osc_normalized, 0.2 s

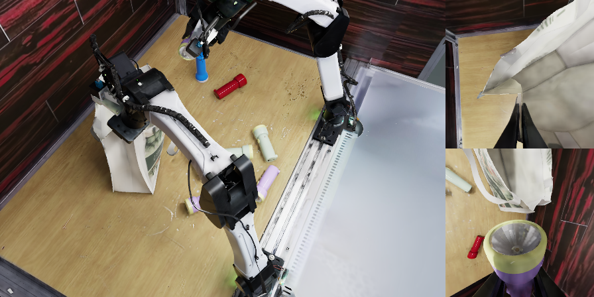R 395 -102 343, 60 16 -79, 78 11 61, 35. L 431 170 258, 49 1 -87, -8 -99 -6, 3. Camera -17 518 969, 25 -48 -84, -89 -46 0

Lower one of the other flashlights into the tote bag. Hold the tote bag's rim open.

[-0.004, 0.002, -0.005, -0.001, 0.004, -0.002, 1.00, 0.031, -0.174, -0.007, 0.004, 0.000, -0.217, 1.00]
